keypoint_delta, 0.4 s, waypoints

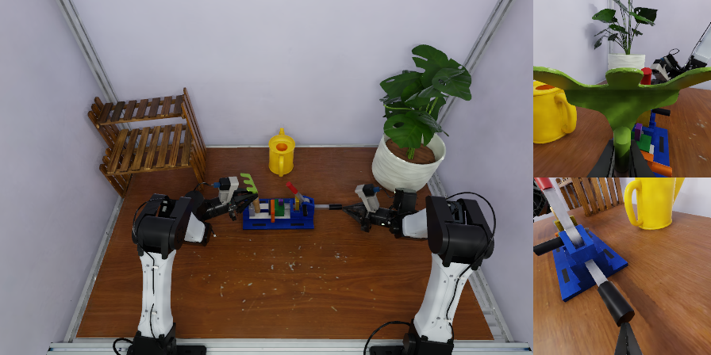R 253 841 536, -85 28 44, 49 18 85, 0. L -50 761 543, 94 -9 32, 33 0 -95, 13. Camera 882, -1 78 63, 100 1 0

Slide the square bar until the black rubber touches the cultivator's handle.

R485497500500500499500500499 L500500500499500504501500496
